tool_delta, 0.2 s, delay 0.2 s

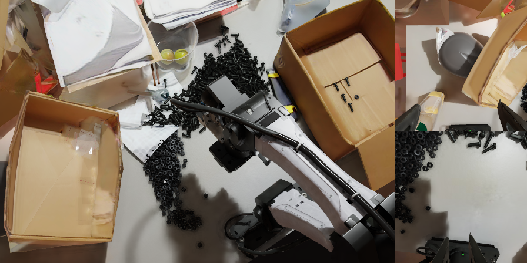R 71 820 244, -9 100 3, 75 5 66, 21. L -399 629 77, -22 90 37, 84 -2 54, 92. Camera 932, 0 94 34, 100 0 0

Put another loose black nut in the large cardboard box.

R491456533499502503499 L500500500500500500501
